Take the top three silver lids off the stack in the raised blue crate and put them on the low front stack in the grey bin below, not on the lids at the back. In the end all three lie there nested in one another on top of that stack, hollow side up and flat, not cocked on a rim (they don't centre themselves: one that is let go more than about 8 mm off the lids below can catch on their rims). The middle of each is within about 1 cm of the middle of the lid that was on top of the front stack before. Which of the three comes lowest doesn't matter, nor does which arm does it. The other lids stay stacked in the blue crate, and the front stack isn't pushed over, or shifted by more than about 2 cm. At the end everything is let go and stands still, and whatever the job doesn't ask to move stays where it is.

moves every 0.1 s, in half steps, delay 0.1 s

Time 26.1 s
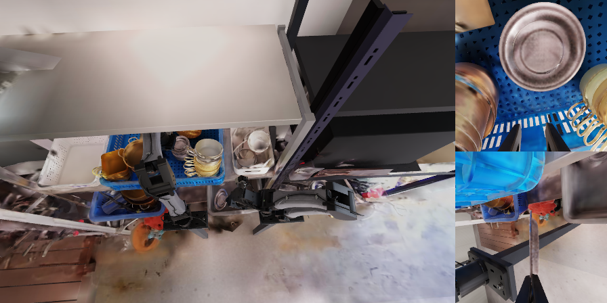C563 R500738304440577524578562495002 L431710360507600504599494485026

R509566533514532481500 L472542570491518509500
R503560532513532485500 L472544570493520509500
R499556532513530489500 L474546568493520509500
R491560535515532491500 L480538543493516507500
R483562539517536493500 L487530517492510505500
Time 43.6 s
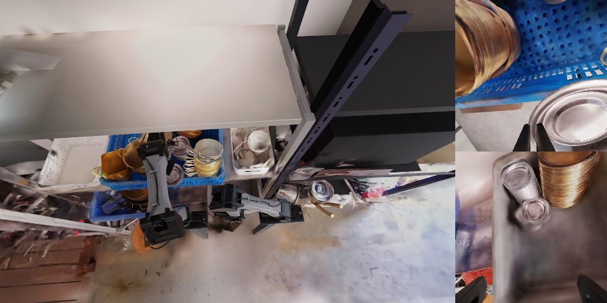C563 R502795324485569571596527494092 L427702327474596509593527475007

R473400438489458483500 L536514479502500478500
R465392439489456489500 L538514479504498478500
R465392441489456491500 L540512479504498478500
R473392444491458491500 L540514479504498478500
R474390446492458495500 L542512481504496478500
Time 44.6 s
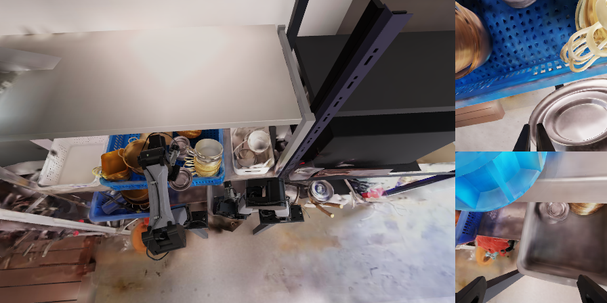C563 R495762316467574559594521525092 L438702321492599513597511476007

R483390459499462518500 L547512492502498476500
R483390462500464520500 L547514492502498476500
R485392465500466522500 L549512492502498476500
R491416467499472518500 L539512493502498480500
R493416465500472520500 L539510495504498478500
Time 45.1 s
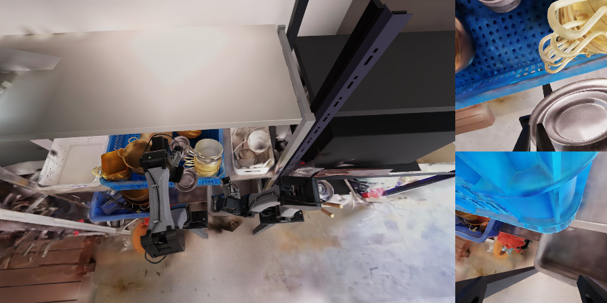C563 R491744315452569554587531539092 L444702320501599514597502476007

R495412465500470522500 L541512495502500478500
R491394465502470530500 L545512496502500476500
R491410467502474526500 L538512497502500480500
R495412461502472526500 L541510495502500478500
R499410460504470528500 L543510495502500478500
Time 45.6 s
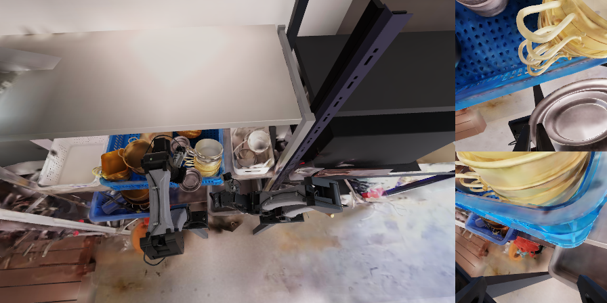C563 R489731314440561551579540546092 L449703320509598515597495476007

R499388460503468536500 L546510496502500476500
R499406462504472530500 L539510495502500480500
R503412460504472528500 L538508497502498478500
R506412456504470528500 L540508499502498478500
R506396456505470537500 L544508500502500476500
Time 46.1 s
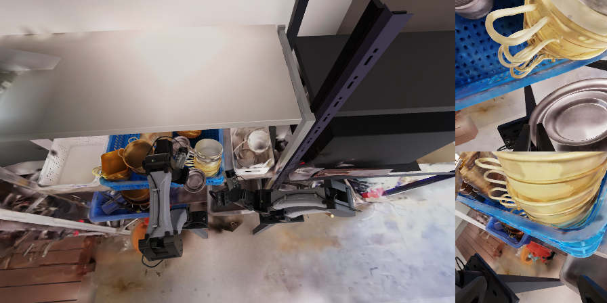C563 R489718314429552547570547554092 L453703319516597516596488476007

R503404458505472535500 L538508499502500480500
R504416456506472531500 L534508501504500480500
R503426458504474526500 L532506503503500482500
R505424458504474528500 L532506503503500482500
R505422458504476528500 L530506504503500482500
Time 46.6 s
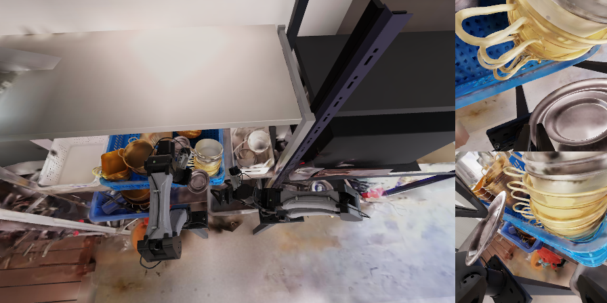C563 R490708313421542544561553559092 L457703318523596516595482475007

R503424458504476528500 L526506504503500484500
R503430458504476526500 L524506506505500484500
R503430460504478526500 L524506506505500486500
R503428460504478526500 L524506506505500486500
R503426460504478528500 L524506506505500486500
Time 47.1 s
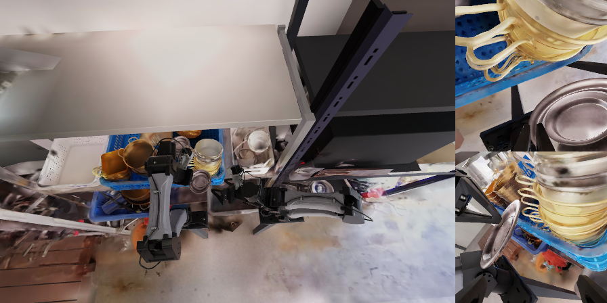C563 R491704313417538541556555562092 L459703318526595515594478475007

R503428460504480526500 L521506508505500486500
R503432462504480526500 L519506508505500488500
R503436462502482524500 L517506507505500488500
R503436462502482524500 L517506507505500490500
R503438462502482524500 L515506507505500490500
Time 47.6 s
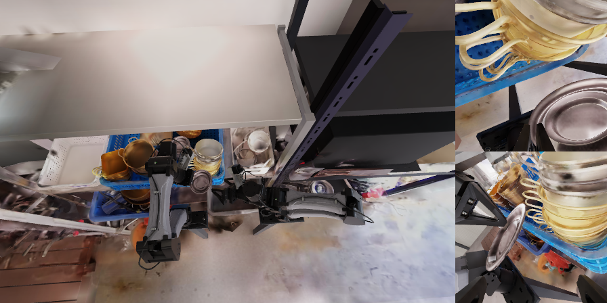C563 R491703312416536540554556563092 L460703317528595515594476476007

R501438462502482524500 L513504509505502492500
R503442468502486522500 L509500511504500494500
R502456474503488516500 L505500508
R501466482503492512500 L502500504
R501478492501496508500
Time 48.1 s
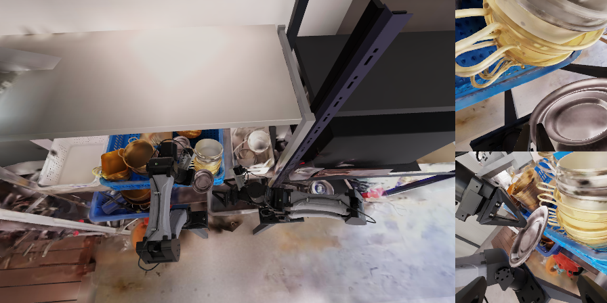C563 R491697309411529535546559566092 L462704318532593517593473475007

R500486498
R500492500
R500494500
R500496502
hold
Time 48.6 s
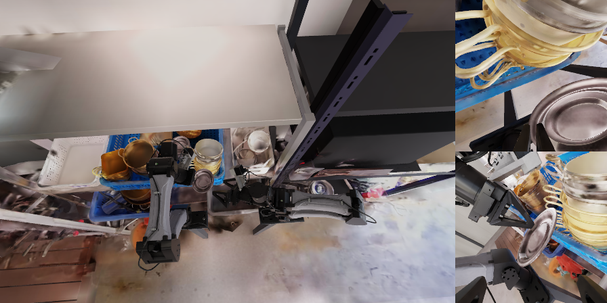C563 R491695308410527534543560567092 L462704318532593517593473475007

hold
R498500506490504505500
R493502507477508510500
R489504511465510515500
R487502511458510521500
R485504515456512522500
R485508517454512520500
R485514515454512520500
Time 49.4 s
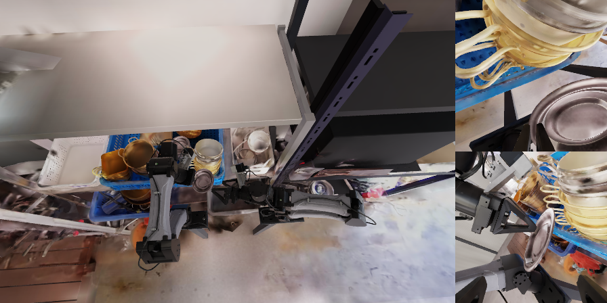C563 R490694309409525533540575553092 L462704318532593517593473475007

R485516515452512520500
R485518515452512520500
R487522515452512520500
R485524515459510517500
R485526513467508513500
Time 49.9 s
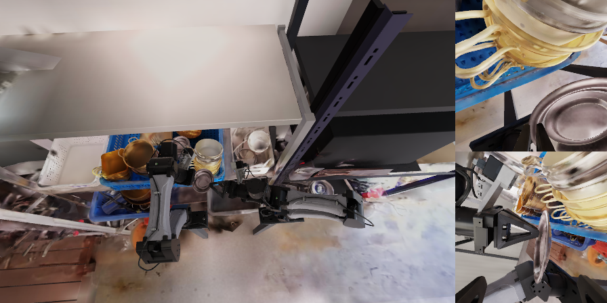C563 R487694311408523533533589530092 L462704318532593517593473475007

R487526511475508508500
R493524507484506505500
R500522506488504503500
R502522506492504501500
R502524506494504500500
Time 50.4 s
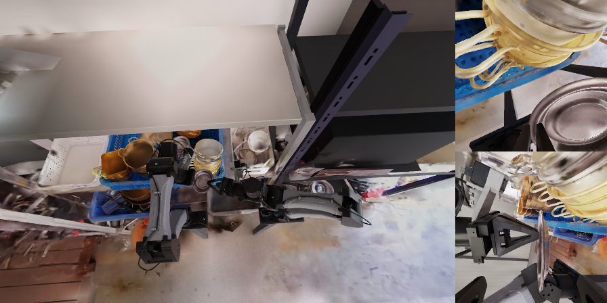C563 R485695312408523532530593520092 L462704318532593517593473475007

R502524506494502500500
R502522506
R502514504
R500506502
hold
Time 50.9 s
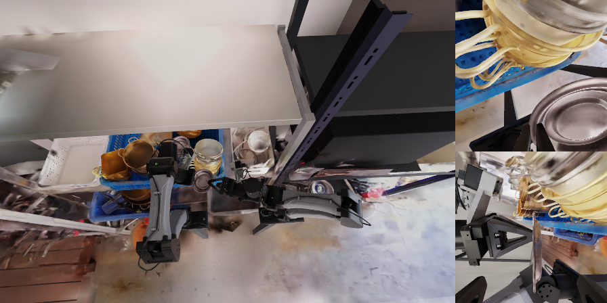C563 R485697312408523533530594517092 L462704318532593517593473475007

hold
hold
R502504500
R500506502
R500510502
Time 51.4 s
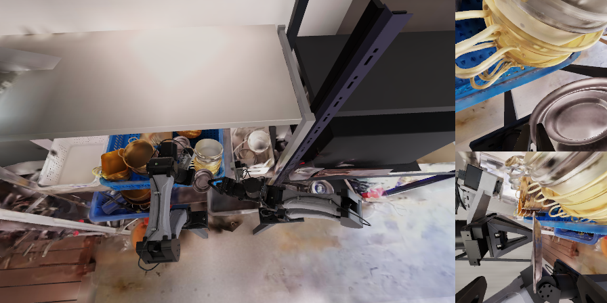C563 R485697312408523533529594517092 L462704318532593517593473475007

R498508502
hold
hold
R500496500
hold
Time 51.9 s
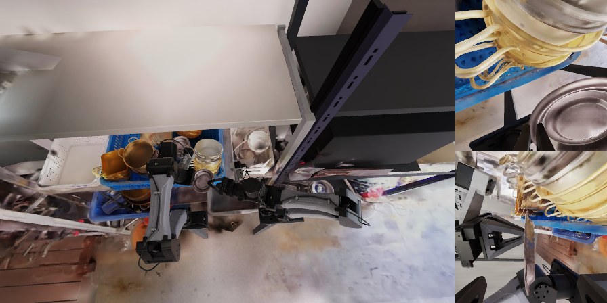C563 R485699313409524533531594516092 L462704318532593517593473475007

hold
hold
R502496500
R502494498
R502494498
R502496498
R502494498
R502494500
R502496500
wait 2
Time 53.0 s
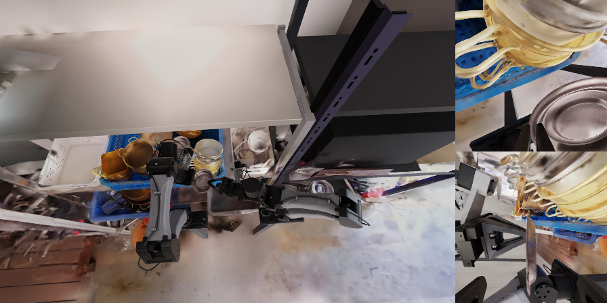C563 R485698313408523533530594517092 L462704318532593517593473475007

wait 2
R500502500500502498495
R500500500500502498495
R500500500500500498490
R502498502500502498490
R500496500500502500490
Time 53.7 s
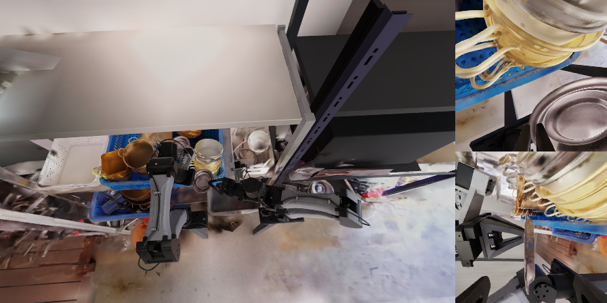C563 R485699312409524533531594516082 L462704318532593517593473475007

R498494500502500502490
R498492502502502502490
R498492502502502502490
R500492502502502502490
R498492502502500502490
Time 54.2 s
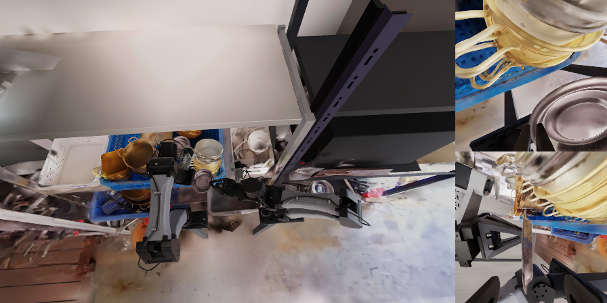C563 R485699313409525533532594516063 L462704318532593517593473475007

R498494500500500502490
R498494500500500502490
R500496500500500502490
R500498500500500500490
R500500500500500500490
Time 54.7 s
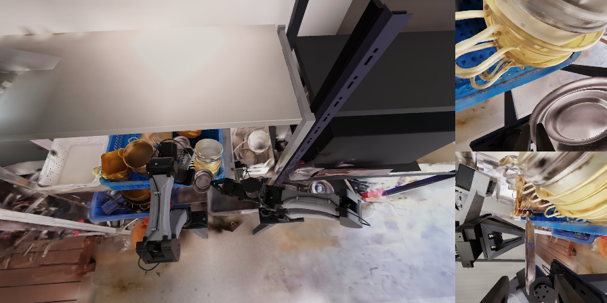C563 R485698313409525533531594516045 L462704318532593517593473475007

R500500500500500500490
R500500500500500500490
R500500500500500500490
R500500500500500500490
R500500500500500500490
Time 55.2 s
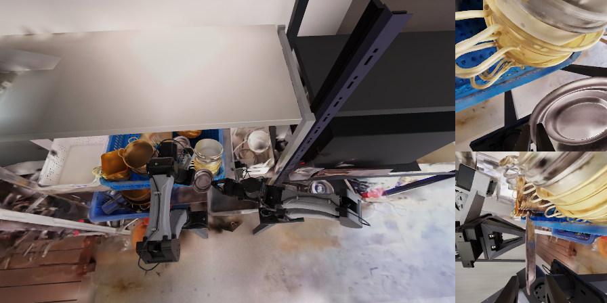C563 R485698313409524533531594516026 L462704318532593517593473475007

R500500500500500500490
R500500500500500500490
R500500500500500500492
R500500500500500500494
R500500500500500500495
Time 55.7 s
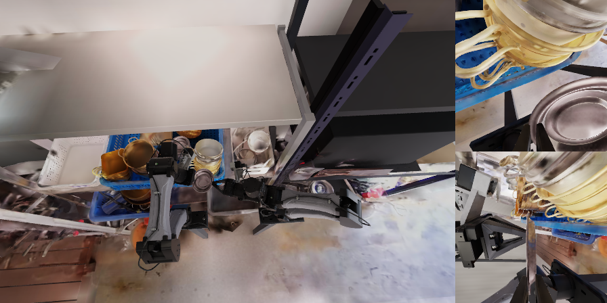C563 R485698313409524533531594517007 L462704318532593517593473475007

R502504500
R502506500
R502506500
R502506500
R502506500
R502506500
R502506500
R502506500
R502506500
R502506500
R502506500
R502506500
R502506500
R502506500
R502506500
R500506500
R500506500
R500504500 L500500500500500500520
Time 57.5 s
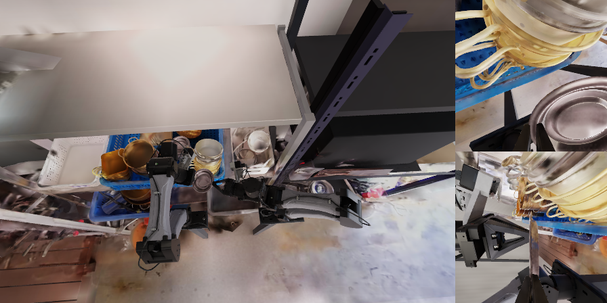C563 R485698313409524533530594517002 L462704318532593517593473475007

R500504500 L500500500500500500520
L500500500500500500512
R498496500
R498494500
R498494500
R498494500 L490482499502500500500
R498494500 L480466496504498502500
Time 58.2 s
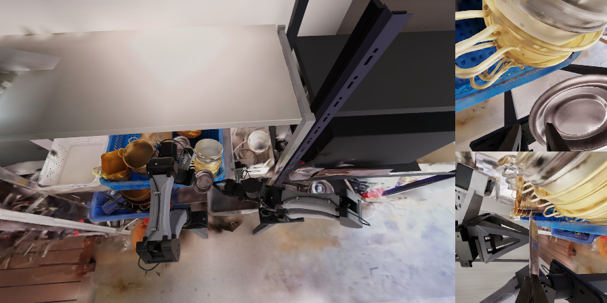C563 R485699313409525533531594516002 L462704318532593517593473475026

R509514485497494492500 L459470515505494506500
R523536470491490483500 L443484531501492508500
R531548458488486479500 L437502539497492510500
R538566455484486473500 L434512547493496509500
R542588455483488466500 L431514553497498510500
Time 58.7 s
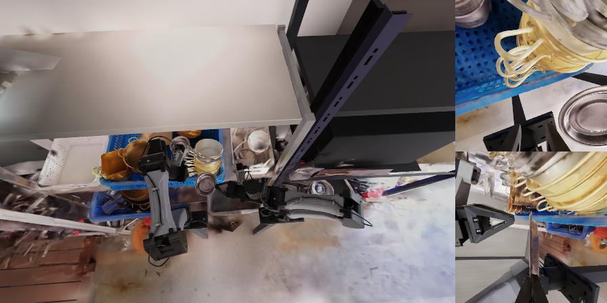C563 R489701310410530531536592516002 L453701322527594520596476482026

R546606456481488462500 L431512559501498510500
R547614464479494460500 L432512569503502512500
R546614474481500460500 L436514577501506514500
R542608479481504462500 L437516579499506514500
R537608491485512465500 L443516584495508516500
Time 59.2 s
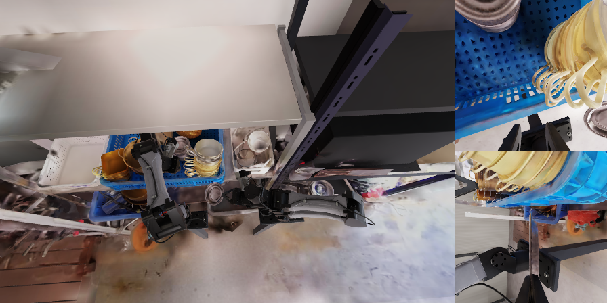C563 R496717304417550525553584510002 L442706333523596515597479485026

R532606503489520467500 L449512588493508517500
R527606508491522467500 L455512589493510517500
R521598518494528473500 L463514589493510515500
R508580525497532484500 L469518588493510515500
R498564526501532492500 L473518586493510515500
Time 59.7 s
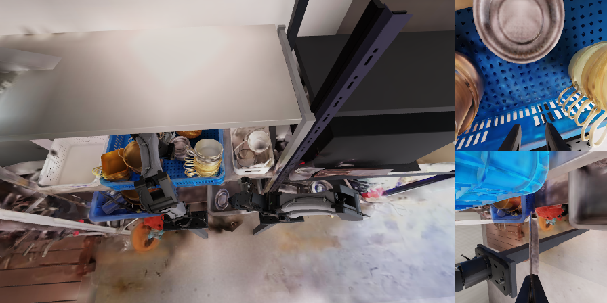C563 R502735304432569527571570501002 L434709347516598509597485483026

R492554527502534498500 L473522586493510517500
R488548529504534502500 L473526586493510517500
R486540529503532506500 L473528584493508515500
R487540531505532506500 L473534584493508515500
R487540531505532506500 L473538582493508515500
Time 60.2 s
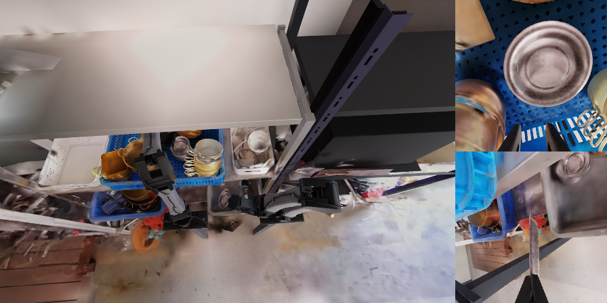C563 R502751307448576538579560488002 L429714365508600503597493476026

R490540529505530506500 L476538578493508515500
R485548533505532506500 L484528551493506511500
R479554536507536509500 L490518523493504507500
R473562540509538511500 L496510506496502506500
R470562544511540515500 L498506504496502504500
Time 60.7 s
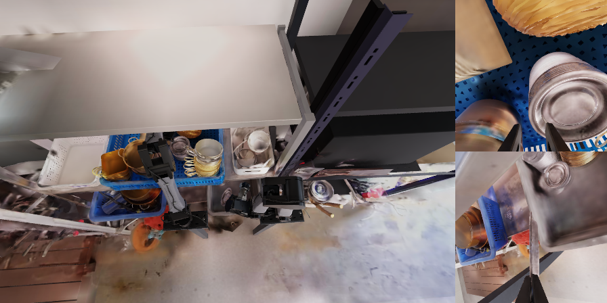C563 R504765312460579548580555477002 L426719376502600501596498473026

R471534536511530517500 L500506504
R477536536514530519500 L500506504
R485546541517532517500 L502508502
R495546536515528511500 L502510498
R505552537515530513500 L502506496
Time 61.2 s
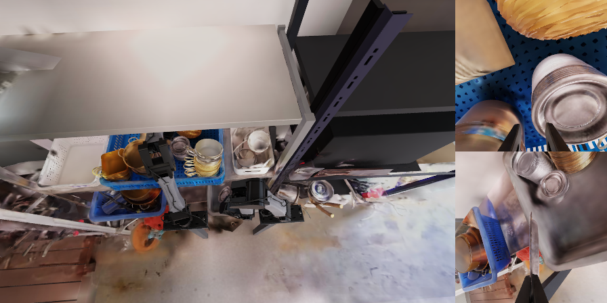C563 R500777317466574558574559467002 L425719377501600501596500473026

R505550541519532518500 L500502494
R509552537517528513500 L500498496
R519556540513528513500 L500498496
R521556544511530517500
R526566548509530517500
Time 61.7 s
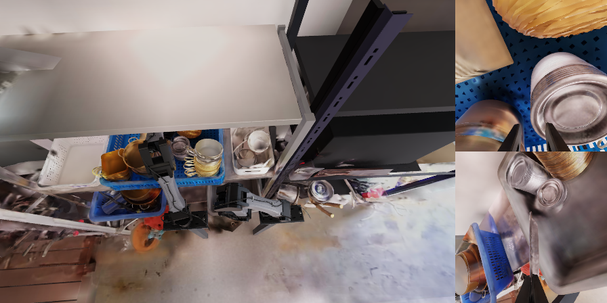C563 R500789322470568567566565463002 L426720377501600500596499473026

R534572553509530519500
R532568553510530521500
R528568554510530523500
R521542540509522517500
R515542541514522519500
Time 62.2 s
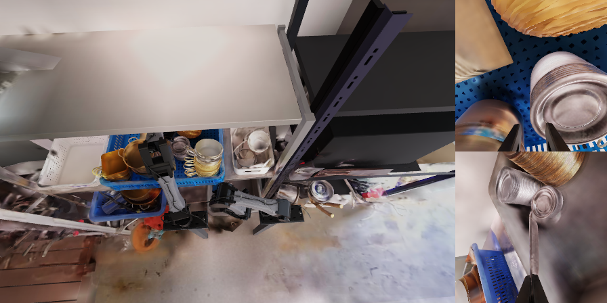C563 R502805330474563573552573456002 L426720377501600499596499472026

R514548545520524520500
R518560548521526518500
R522558550526528520500
R520554552532532521500
R518554552534532523500
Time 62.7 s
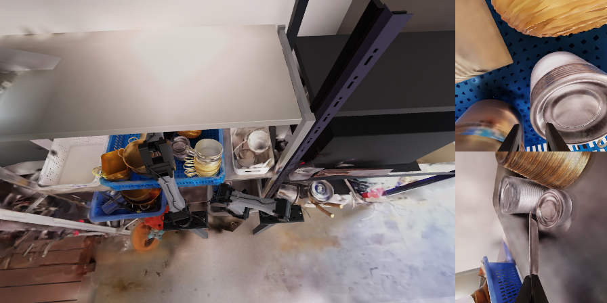C563 R500816338474551582537584459002 L426720377501600499596499472026

R522548550532532523500
R526536550526530520500
R532530547519528516500
R533518533513522507500
R532516529508516503500
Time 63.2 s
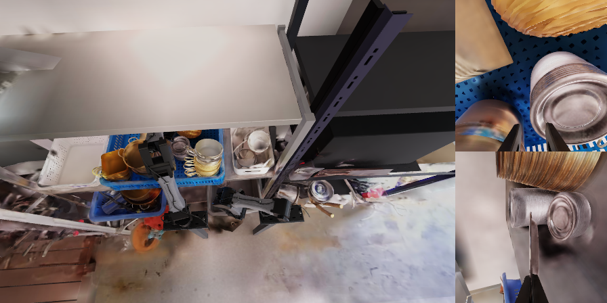C563 R496825347480533592515594470002 L426720377501600499596499472026

R530516527506512502500
R532518527504510502500
R532520523502508500500
R529520516500506498500
R525520512500504498500
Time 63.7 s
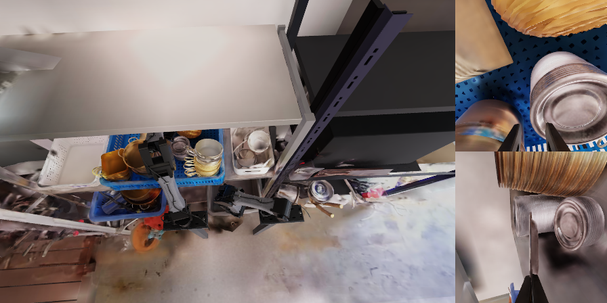C563 R496826353484529594508596472002 L426720377501600499596499472026

R523522512500504500500
R525524514
R529522512
R529520508
R532520507
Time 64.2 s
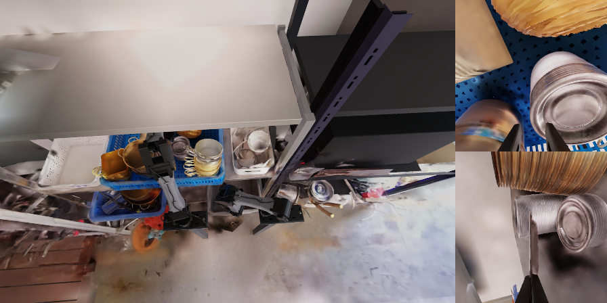C563 R495827354484527595505596474002 L426720377501600499596499472026

R532520507
R532520507
R532518507
R526516502
R507510491
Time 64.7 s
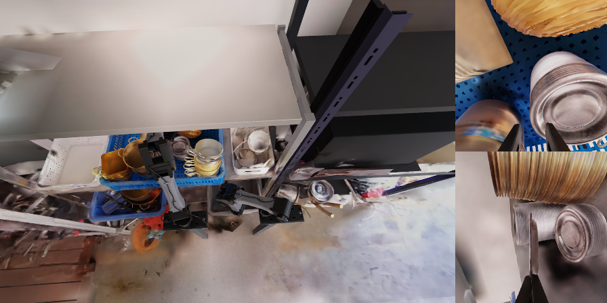C563 R499828357488528595506596473002 L426720377501600499596499472026

R495504490
R493500493
R496498496
R496498496
R498500496
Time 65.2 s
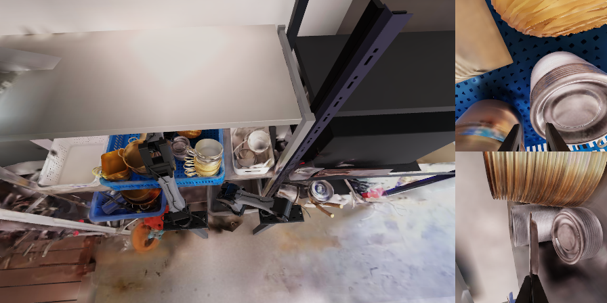C563 R499829356487528595507596472002 L426720377501600499596499472026

R498500496
hold
hold
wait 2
R485506509502506496500 L500506500
R472512518505510490500 L500510500
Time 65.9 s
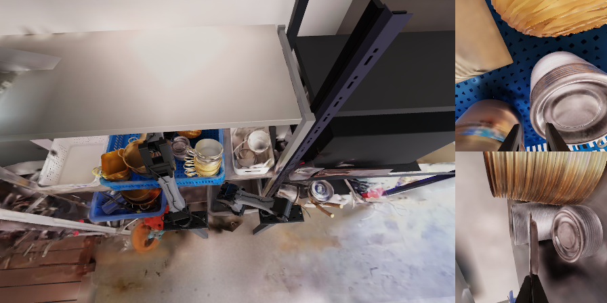C563 R499829356486528595507596472002 L426720377501600499596499472026

R466520529505514484500 L500516500
R475526536504518476500 L500520498
R497538532501522464500 L500522500
R516548527500524456500 L498520502
R530554521496524452500 L498516504
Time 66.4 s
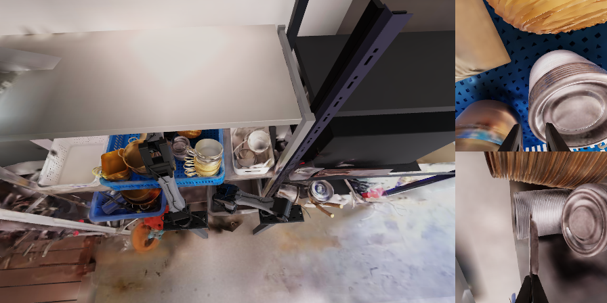C563 R487830361490524596506597476002 L426721376501600498596499472026

R541554513492524453500 L498516504
R546550508489522457500 L500514504
R542540505493518465500 L500510504
R539532509494518473500 L500510502
R539528513494518477500 L498508502
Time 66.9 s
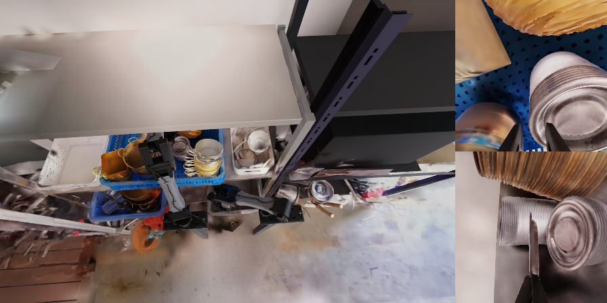C563 R487837363500529596522594472002 L426723376501600499596499472026

R537524517494520477500 L500508502
R534520521494520479500 L500506502
R536520521494520479500
R539516515495518482500
R537512511497516484500
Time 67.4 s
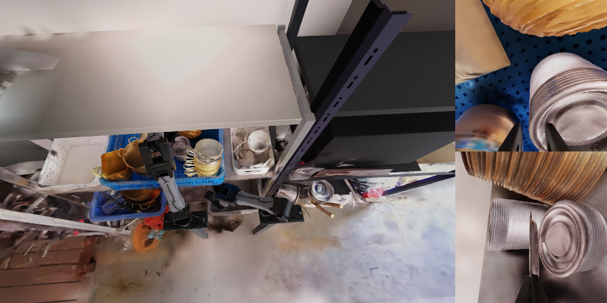C563 R488840365506533594526591467002 L426724377501600499596499472026

R538508507499514486500
R533504509501512488500
R531502509503512490500
R529500510503512490500
R527502508503510492500
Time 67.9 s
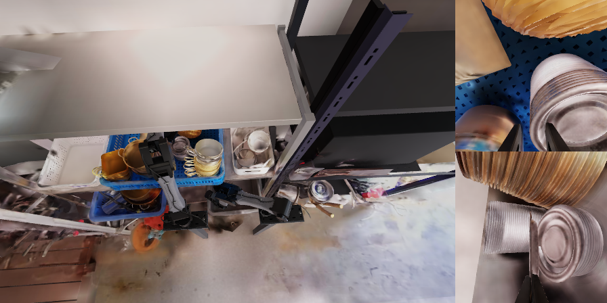C563 R489841366509533594528590465002 L426724377501600499596499472026

R520502504503508492500
R514504499500504494500
R510504499
R508506499
R506504498
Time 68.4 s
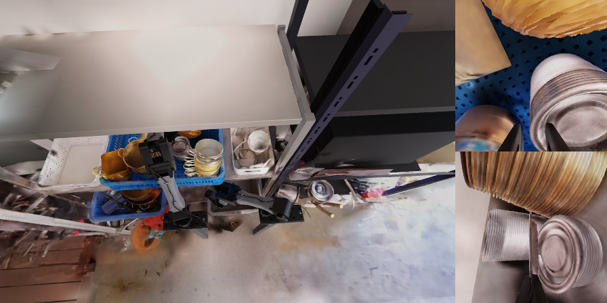C563 R491841366514532594529589465002 L426724377501600499596499472026

R506504498
R506504500
R506504498
R506504498
R504504498
R506504498
R506504498
R506504498
R506504498
R506504498498500498540 L500500498500500500494
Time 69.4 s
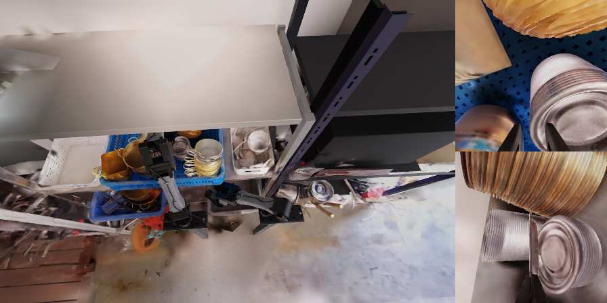C563 R491841366514532594530589465002 L426724377501600500596499472026

R506504498498500498540 L500500498500500500494
R504504500500500500540 L500500500500500500488
R502502500500500500540 L500498502500500500489
R502502500500500500540 L500498502500500500491
R502502500500500500524 L500498502500500500494
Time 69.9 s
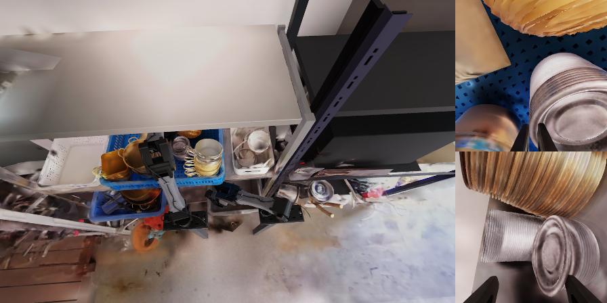C563 R492841366514532594530589465076 L426724376501600499596499472009

R502504500500500500509 L500498502500500500495
L500498502500500500495
L500498502500500500495
L500498502500500500495
L500498502500500500504
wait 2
